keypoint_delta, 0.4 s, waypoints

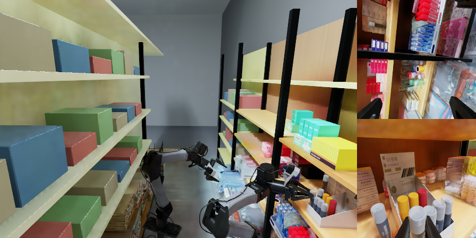R 556 482 728, 81 -8 -58, -58 4 -81, 20. L 253 559 1047, 86 43 -28, -48 87 -14, 92. Camera 574, 0 21 98, 100 0 0

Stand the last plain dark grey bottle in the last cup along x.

R493503500489506484513502517 L501499500499498501497506499
